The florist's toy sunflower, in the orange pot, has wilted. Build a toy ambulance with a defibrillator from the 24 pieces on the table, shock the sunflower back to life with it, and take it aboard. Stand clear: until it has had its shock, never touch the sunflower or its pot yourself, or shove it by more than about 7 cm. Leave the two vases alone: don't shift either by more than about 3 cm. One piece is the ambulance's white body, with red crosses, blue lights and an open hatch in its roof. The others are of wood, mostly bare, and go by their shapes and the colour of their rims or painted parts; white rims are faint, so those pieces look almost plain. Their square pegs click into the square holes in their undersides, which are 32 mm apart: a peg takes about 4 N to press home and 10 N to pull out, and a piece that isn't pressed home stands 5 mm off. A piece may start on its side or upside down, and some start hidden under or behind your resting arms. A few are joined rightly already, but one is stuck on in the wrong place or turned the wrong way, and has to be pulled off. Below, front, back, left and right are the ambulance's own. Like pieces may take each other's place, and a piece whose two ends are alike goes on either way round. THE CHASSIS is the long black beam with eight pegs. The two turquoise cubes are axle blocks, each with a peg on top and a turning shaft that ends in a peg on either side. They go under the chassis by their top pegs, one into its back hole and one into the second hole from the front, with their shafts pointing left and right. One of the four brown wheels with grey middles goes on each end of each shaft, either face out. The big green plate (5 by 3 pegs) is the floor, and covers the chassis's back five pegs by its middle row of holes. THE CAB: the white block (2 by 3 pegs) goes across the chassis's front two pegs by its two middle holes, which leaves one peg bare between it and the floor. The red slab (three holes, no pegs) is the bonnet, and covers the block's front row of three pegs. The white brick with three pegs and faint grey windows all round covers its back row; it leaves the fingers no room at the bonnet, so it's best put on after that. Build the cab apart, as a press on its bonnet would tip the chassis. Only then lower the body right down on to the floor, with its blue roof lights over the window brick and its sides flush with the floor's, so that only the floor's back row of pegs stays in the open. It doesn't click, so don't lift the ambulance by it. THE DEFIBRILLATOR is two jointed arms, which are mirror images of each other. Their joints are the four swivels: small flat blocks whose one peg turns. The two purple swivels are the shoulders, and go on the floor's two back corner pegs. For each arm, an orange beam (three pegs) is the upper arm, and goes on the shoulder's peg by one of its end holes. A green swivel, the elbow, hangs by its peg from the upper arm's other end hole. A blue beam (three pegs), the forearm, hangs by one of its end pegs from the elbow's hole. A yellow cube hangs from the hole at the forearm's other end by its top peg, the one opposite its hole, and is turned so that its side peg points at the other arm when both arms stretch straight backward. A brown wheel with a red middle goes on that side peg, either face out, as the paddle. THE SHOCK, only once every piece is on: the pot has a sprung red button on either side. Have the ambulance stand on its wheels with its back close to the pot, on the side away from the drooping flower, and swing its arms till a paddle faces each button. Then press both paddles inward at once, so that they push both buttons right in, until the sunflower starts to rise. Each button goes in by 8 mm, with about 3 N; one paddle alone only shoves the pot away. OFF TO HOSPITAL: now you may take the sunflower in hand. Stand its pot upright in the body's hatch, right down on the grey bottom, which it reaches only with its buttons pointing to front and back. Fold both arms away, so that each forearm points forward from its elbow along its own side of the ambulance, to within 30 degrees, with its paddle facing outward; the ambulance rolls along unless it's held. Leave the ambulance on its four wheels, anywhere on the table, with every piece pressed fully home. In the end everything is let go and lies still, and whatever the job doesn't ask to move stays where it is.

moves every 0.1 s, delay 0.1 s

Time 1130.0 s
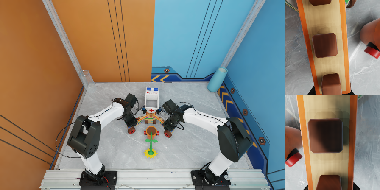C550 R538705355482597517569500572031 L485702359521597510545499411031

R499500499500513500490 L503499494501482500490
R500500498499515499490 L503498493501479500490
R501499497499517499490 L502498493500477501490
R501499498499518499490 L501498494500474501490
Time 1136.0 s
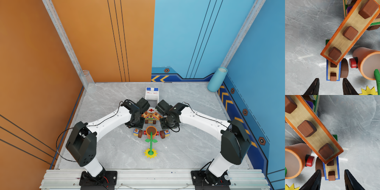C550 R536695350497598521598498519039 L490692351502598520597503475040

R496491501503499503500 L505491502503501496500
R496491501503499503500 L505491502503501496500
R496491501503499503500 L504491502503501497500
R496491501503499503500 L504494502503501497500
R496492501502499502500 L504497502
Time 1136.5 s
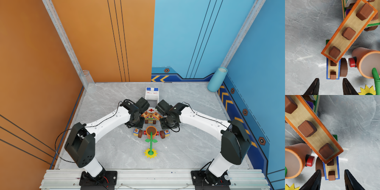C550 R536694350497597522598499519039 L490690351503597522597502475040

R496494501 L504499502
R497496501 L503500501
R497497501 L503500501
R498497502 L502500500
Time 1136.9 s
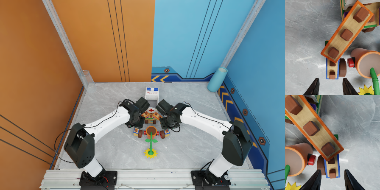C550 R536693350496597523598499520039 L490690351504597523597502474040

R498497501
R498497501
R497497502
R497497502 L499500500497507500491
R498497502 L497501499493514500491
R498497502 L494501498488526499495
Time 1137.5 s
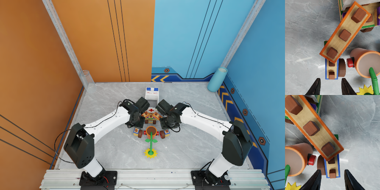C550 R536693350496597523598499520039 L491690351505597523596501472033

R497497501 L490501498485534499500
R498497501 L489504496483541496500
R498497502 L490508491481545494500
R498497502 L491508488483547489500
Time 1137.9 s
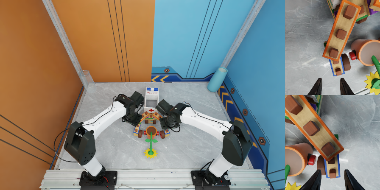C550 R536693350496597523598499520039 L486688353513599509582494442031

R498497501 L492507487485548484500
R498497502 L493505487488548479500
R498497502 L495503488491547475500
R498497502 L496502489496545470500
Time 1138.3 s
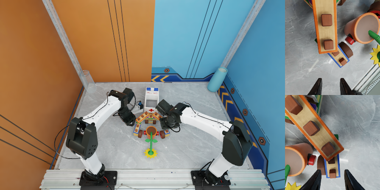C550 R536693350496597523598499520039 L482689352527596490549477416031

R497497502 L497500489499542467500
R498497502 L498499489504539464500
R498497501 L498501487506537462500
R498498501 L498502485510533461500
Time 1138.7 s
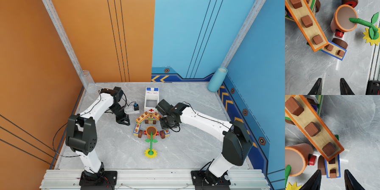C550 R536693350496597523598500520039 L478688353546587483513475404031

R498498501 L499502486513530460500
R499498501 L508505485514523464500
R499499501 L517509486513518467500
R499499500 L522510488508511476500
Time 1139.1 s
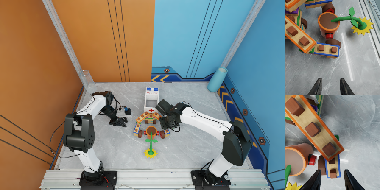C550 R536693350496597523598500520039 L476691350567572480479492403031

L522507493504506483500
L517503496501503488500
L513500495498501491500
L508500494496500492500
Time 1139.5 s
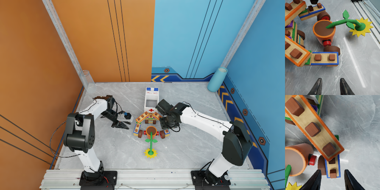C550 R536693350496597523598500520039 L480693350571567481472502404031

L506500493495499493500
L506499492494499493500
L506499491493499494500
L506499491493499494500
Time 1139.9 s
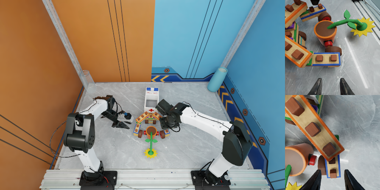C550 R536693350496597523598500520039 L480693350572567482472503404031

L505499491493499494500
L505499491493499494500
L505499491493499494500
L505499491493499494500
L505499491493499494500
L505499492494499495500
L504499494495500496500
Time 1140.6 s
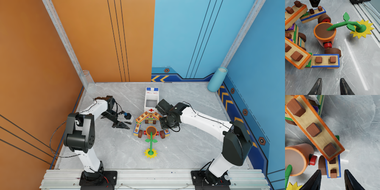C550 R536693350495597523598500520039 L481692349574564480473502404031

L502500496496500497500
L501501497497500498500
L501502497497500499500
L501502497497500499500
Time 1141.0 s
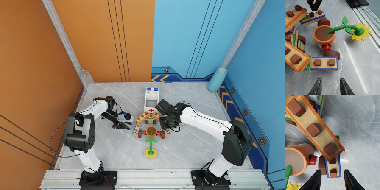C550 R536693350495597523598500520039 L482692348575563480473502404031

L500502498497500500500
L500503498497500500500
L500503498497500500500
L500503498497500500500
L500503498
L500503498497500500500
L500502498
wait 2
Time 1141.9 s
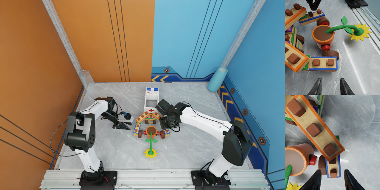C550 R536693350495597523598500520039 L482692348575562478473500404031

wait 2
L504503499
L508506499
L512509498501499500500
L514511499
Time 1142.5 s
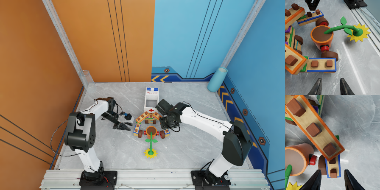C550 R536693350495597523598500520039 L483694347575562477472499404031

L512509502502498500500
L511505505504498500500
L509503506504498500500
L509503505504498500500
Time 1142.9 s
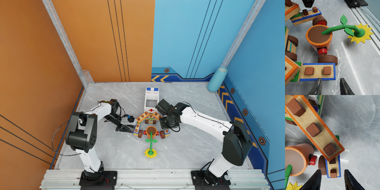C550 R536693350495597523598500520039 L487697345575562477472498404031

L508501504503498500500
L508501504503498500500
L507500504504498500500
L505499504504498499500
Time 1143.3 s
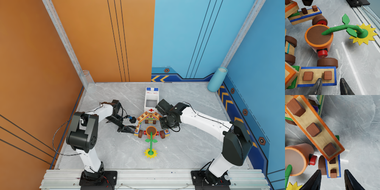C550 R536693350495597523598500520039 L489699345575562477473497404031

L504498505504499500500
L502496506504499500500
L502496506504499500500
L501496506504499500500
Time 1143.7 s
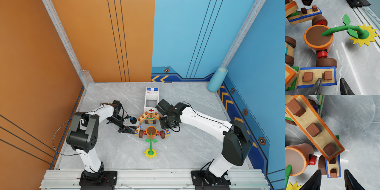C550 R536693350495597523598500520039 L489700345575562477473497404031

L501496506505499500500
L501496506505499500500
L501496506505499500500
L501496505504499500500
L501496505504499500500
L501496504504499500500
L501497504503500500500
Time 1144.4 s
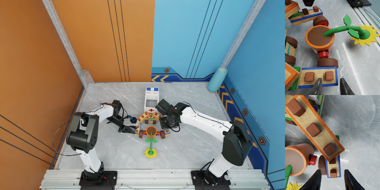C550 R536693350495597523598500520039 L489699345576562478473498404031

L501497503503500500500
L501497503503500500500
L501497503503500500500
L501497503503500500500
L501497503503500500500
L501497503503500500500
L500497503
L500498502
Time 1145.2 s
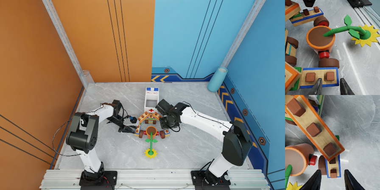C550 R536693350495597523598500520039 L490699346576562479473500404031

hold
hold
hold
hold
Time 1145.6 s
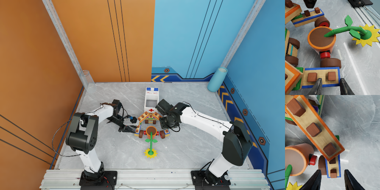C550 R536693350495597523598500520039 L490699346576562479473501404031

L499500500500500501469
L499500500500500501469
L499500500500500501488
L499500501500500501488
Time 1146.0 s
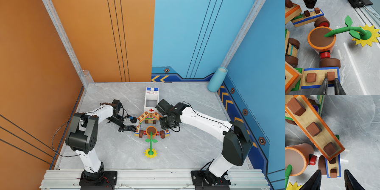C550 R536693350495597523598500520039 L490699346576562479474500404013

L500500501500500501488
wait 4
R502499500497494500491
R504499500494488500491
R507499499490478501495
R510500498487470502500
R512503496485463504500
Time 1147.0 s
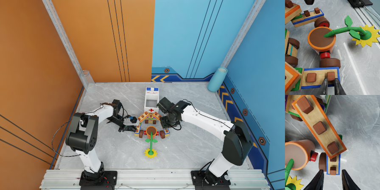C550 R536691350492598519595502532031 L490699346576562479474500404013

R511505493484459506500
R510507490485457509500
R509507488486456513500
R508505488489456517500
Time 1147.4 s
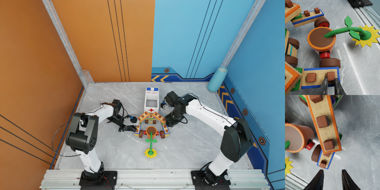C550 R541690351480598501575514565031 L490698346576562479474500404013

R506503489492457521500
R505502489495458524500
R504502488497459527500
R504502488501461529500
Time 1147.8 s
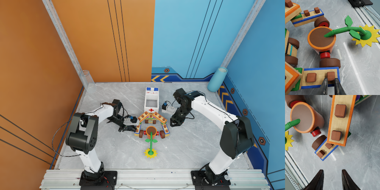C550 R545689352466594490546525585031 L490698346575562479474500404013

R504503487503463531500
R505503485506466533500
R505504484508469534500
R503503484512472535500
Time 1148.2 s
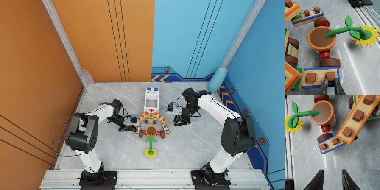C550 R549688352445582484505523597031 L490698346575562479474500404013

R501502485515475535500
R492506486514481531500
R483510488512486526500
R480510490507491518500
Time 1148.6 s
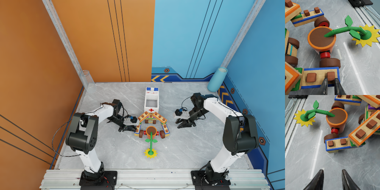C550 R550691349429569482481506598031 L490698346575562479474500404013

R480508493504495513500
R485504495501498509500
R491503494498500507500
R495501494496501506500
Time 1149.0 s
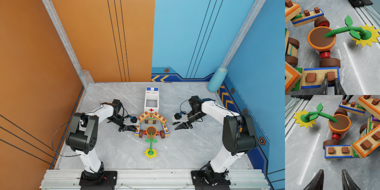C550 R546693349426565483476497597031 L490698346575562479474500404013

R496500492495501505500
R496500491494501505500
R496500491494501504500
R496500491494501504500
R497500491494501504500
R497500491494501504500
R497500491494501504500
R497500491494501504500
R497500491494501504500
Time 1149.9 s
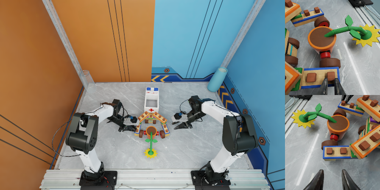C550 R546693349425564484476496597031 L490698346575563479474500404013

R497501491494501504500
R498501493495500503500
R499500495496500502500
R500500497497500501500
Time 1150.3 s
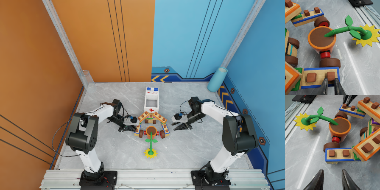C550 R545692348423562483476498597031 L490698346575563479474500404013

R500501497
R500501497
R500501497
R500501497
R500502497
R500501497
R500502497
R501502497
R501502497
R494506496
R488510496498499499500
R487511496
R487511499
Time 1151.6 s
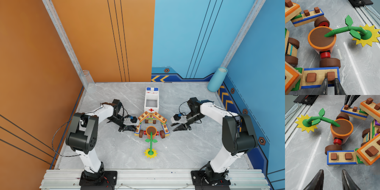C550 R542694346424561480474500597031 L490699346575563479474500404013

R490511502
R491511502
R491510502
R493509502
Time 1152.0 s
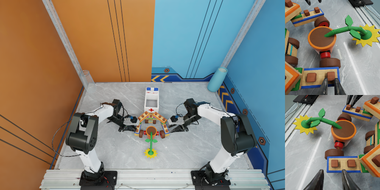C550 R540696345424561480474500597031 L490699346575563479474500404013

R493508502
R493509502
R493509502
R495507502
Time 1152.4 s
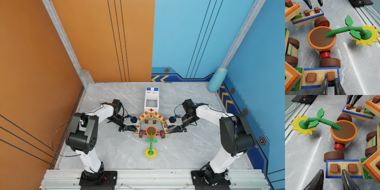C550 R538697345424562480475500597031 L490699346575563479474500404013

R497506503
R499505503
R499505502
R499505501
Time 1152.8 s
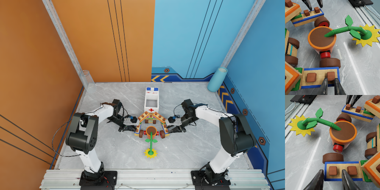C550 R537697345424561481475499597031 L490699346575563479474500404013

R499505501
R499505501
R500505501
R499505501
R499505501
R500505501
R500505501
R499505501
R499505501
R500505501
R500505501
R500505501
R499505501
R499505501
R500505501
R500505500
R500505500
R500505500
R500504501
R500504501
R500504500
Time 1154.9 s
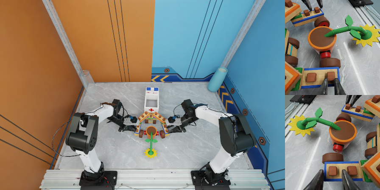C550 R537698345424561481475500597031 L490699346575563479474500404013

R500503501
R499503500
R499503501
R500502501
R500502501499499500469
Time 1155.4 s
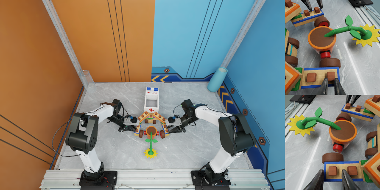C550 R537698346424561481475500597031 L490699346575563479474500404013

R500502500499499500469
R500502501499499500488
R500502501500500499488
R500502501499500499488
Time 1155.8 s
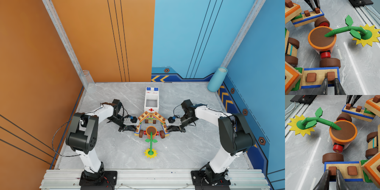C550 R537698345423561480475500597013 L490699346575563479474500404013

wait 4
R501502501
R501501501
hold
hold
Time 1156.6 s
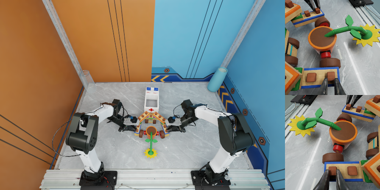C550 R537698345423561480475500597013 L490699346575563480474500404013

hold
R501502501
R501502501
R501502501
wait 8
R498501500500505500490 L502500499500497500490
R495500500500509500490 L504499499500493500490
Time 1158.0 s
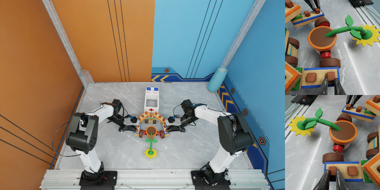C550 R537698346423561480475501597013 L490699346575563480474500404013

R494500500500513500490 L505499498500490500490
R493499498499516500490 L506499497500489500490
R492498501500517500490 L507498499500488499490
R490497504500517501490 L509497500500488498490
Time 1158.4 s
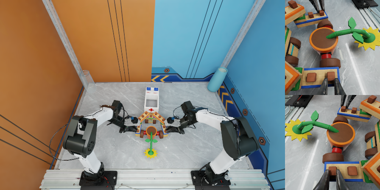C550 R535698345421560488485500599013 L491699346577562485481500402013

R489495505501516502490 L511496501501489498490
R488494505501514503490 L512495501501490498490
R489494506501512504490 L511495501501491497490
R490492506502508505490 L510494501502495496490
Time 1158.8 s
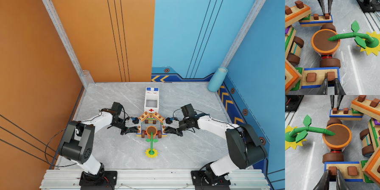C550 R533698344421561499500502600013 L493698344578562492491499400013

R490491506503504505490 L509493502502497496490
R490489505504501506490 L509492502503499496490
R489488503505499507490 L511491500503501495490
R489488502505498507490 L510491499503501495490
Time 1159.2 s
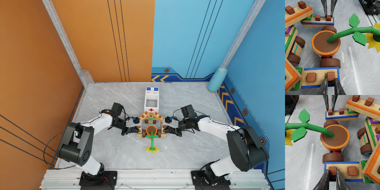C550 R532698345420561502504503600013 L494698345579562495494499400013

R489488501505498506490 L510491499503502495490
R489488501505498506490 L510491498503502495490
R489488501505497507490 L510491498503502495490
R489488501505497507490 L510491498503502495490
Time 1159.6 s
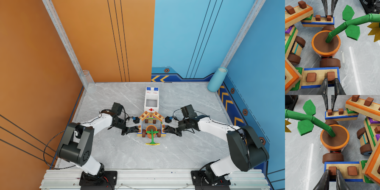C550 R532698345421561502505503600013 L494698345579562495494499400013

R489488501505497507490 L510491498503502495490
R489488500505497507490 L510491498503502495490
R489488500505497507490 L510491498503502495490
R489488500505497507490 L510491498503502495490
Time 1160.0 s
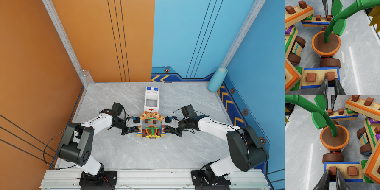C550 R532698346421561502505502600013 L494698345579562495495498400013

R489488500505497507490 L510491498503503494490
R489488500505497507490 L510491498504503494490
R489488500505497507490 L510492498504503494490
R489488500505497507490 L509492498503503494490
